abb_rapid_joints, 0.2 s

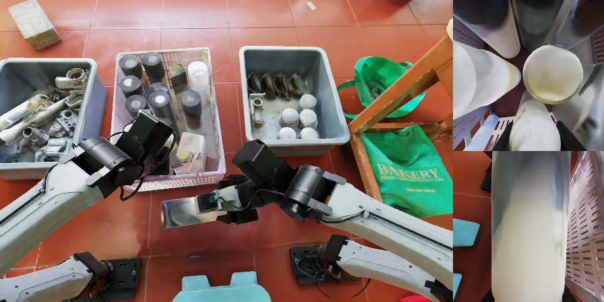R joints 52 74 55 -37 -29 -39, 135 -2 172, -8 69 -72, 99 16 5, 46. L joints -39 81 66 -54 -15 -35, 273 147 154, 43 -1 -90, -3 -100 0, 47. Camera 45 -1 717, 39 -6 -92, -6 -100 4
T_ROB_R: MoveAbsJ [51.9,73.7,55.4,-36.9,-29.1,-39.3], vmax, fine, tool0;
T_ROB_R: g_MoveTo 45.7;
T_ROB_L: MoveAbsJ [-38.9,80.6,65.6,-54.1,-15.1,-34.5], vmax, fine, tool0;
T_ROB_L: g_MoveTo 46.7;

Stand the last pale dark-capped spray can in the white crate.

T_ROB_R: MoveAbsJ [47.1,68.8,59.3,-35.8,-42.7,-38.2], vmax, fine, tool0;
T_ROB_R: g_MoveTo 0.3;
T_ROB_L: MoveAbsJ [-38.7,80.9,65.7,-56.3,-14.3,-34.0], vmax, fine, tool0;
T_ROB_L: g_MoveTo 47.8;
